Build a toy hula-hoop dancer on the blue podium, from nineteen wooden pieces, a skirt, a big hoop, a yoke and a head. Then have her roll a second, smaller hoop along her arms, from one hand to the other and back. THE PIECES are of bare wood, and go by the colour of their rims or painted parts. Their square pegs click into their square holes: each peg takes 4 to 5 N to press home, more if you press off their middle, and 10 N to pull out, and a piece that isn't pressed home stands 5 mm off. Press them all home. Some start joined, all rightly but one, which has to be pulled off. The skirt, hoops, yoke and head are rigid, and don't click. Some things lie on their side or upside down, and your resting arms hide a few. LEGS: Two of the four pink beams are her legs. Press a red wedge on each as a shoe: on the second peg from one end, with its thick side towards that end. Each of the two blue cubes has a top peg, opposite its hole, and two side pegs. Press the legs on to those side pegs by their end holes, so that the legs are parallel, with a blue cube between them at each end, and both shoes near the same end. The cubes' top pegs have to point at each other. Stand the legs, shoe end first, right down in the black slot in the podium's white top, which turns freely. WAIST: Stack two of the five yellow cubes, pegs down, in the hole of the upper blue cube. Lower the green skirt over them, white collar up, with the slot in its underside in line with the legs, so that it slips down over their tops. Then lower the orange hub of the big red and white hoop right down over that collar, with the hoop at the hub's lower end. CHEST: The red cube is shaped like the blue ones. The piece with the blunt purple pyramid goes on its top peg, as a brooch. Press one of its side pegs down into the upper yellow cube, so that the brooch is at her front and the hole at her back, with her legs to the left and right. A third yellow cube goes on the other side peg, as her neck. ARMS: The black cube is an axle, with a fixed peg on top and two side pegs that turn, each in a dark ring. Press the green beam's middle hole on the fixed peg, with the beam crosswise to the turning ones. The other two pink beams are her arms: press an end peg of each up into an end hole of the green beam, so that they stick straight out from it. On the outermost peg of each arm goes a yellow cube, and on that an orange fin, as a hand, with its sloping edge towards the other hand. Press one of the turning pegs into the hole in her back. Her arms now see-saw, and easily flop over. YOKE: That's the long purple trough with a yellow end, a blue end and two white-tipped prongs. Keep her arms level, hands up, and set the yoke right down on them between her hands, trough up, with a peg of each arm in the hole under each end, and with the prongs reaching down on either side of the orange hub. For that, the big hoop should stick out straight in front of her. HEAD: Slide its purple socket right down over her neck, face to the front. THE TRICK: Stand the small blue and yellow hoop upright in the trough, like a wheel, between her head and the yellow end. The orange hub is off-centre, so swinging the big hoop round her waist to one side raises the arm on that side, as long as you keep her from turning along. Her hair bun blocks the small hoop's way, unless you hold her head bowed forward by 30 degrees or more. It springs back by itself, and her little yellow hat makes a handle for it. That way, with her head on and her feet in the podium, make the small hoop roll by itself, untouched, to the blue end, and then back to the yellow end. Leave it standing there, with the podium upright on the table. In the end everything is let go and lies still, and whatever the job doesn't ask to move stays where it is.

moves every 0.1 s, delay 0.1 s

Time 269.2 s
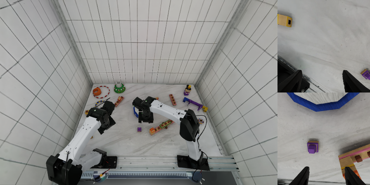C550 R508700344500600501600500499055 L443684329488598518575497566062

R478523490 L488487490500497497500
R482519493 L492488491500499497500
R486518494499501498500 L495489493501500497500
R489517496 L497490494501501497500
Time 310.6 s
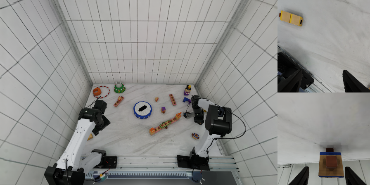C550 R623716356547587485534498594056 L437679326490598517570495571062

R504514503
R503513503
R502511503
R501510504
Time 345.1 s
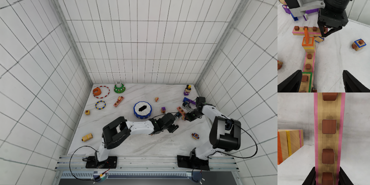C550 R597712362488596525589499547031 L563694339573556540547501412062

hold
R501501499
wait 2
R500489499
R499477499
R500466499
R500455501
R498451501
R497452498
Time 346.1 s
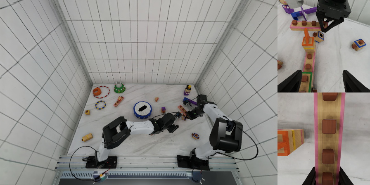C550 R598705363491596526588496546031 L563694339573556540547501412062

R496467494
R495480492
R495489492497499502490
R496490495
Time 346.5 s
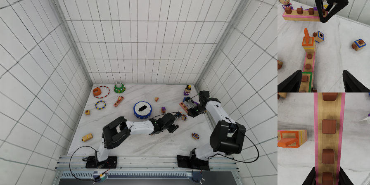C550 R598697362491596526588496546031 L563694339573556540547501412062

R497489498
R497489500
R497490501
R497489502
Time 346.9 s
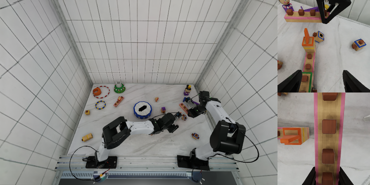C550 R598697361491597524588497546031 L563694339573556540547501412062

R497489502
R497489502
R497490502
R497490502
R497491502
R497493500
R497493500
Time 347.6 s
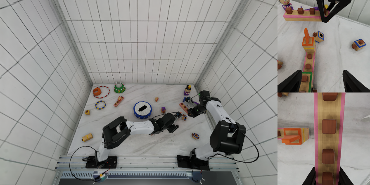C550 R598696361491597524588497546031 L563694339573556540547501412062

R497493501
R497493501
R497493501
R497493501
R497493501
R497494501
R498495501
R498496500
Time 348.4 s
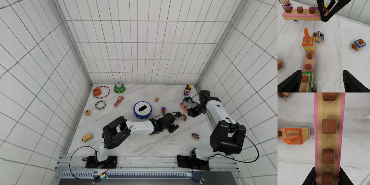C550 R598696362491597524588497547031 L563694339573556540547501412062

R498497500
R498497500
R498497501
R498497501
R498497501
R498497501
R498497501
R498497501
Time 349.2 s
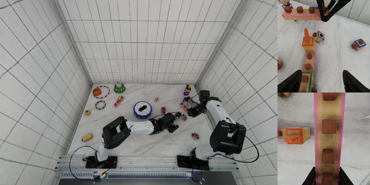C550 R598695362490597524588497547031 L563694339573556540547501412062

R499498500
hold
hold
hold
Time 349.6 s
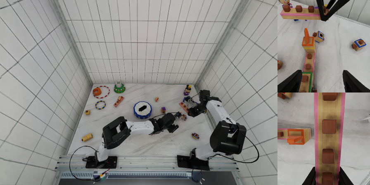C550 R598695362490596525588498547031 L563694339573556540547501412062

hold
L498492503499499500493
L497483505498498500493
L494470506496498499500
L492459506495498499500
L487451507493497498500
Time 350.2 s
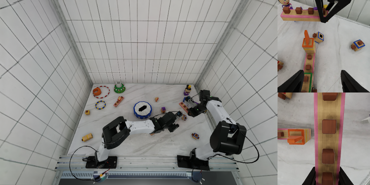C550 R597695362489596525588497547031 L563691339572558538547501412056

L483446510492495498500
L479449511490494499500
L476454509488494501500
L474461507486495502500
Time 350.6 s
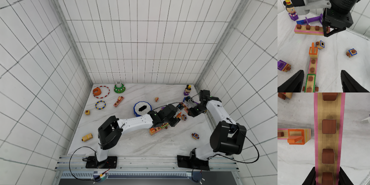C550 R597695362489596525588497547031 L561674342573558538549494413056

L473464507485495502500
R495496501502498497490 L471466506485494502500
R491492502504496494490 L471466505484494502500
R483487503508493490490 L471467504484494501500
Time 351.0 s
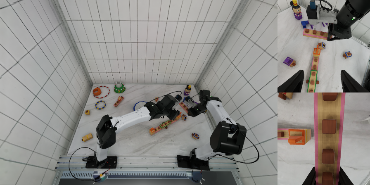C550 R597694362490596525587497548031 L557662345571562534553485417056

R481485503510492487490 L470468504483494501500
R479485504512492484490 L470474505483493502500
R479486507514493483490 L471480504482493503500
R478486509516495483490 L473489504481493503500
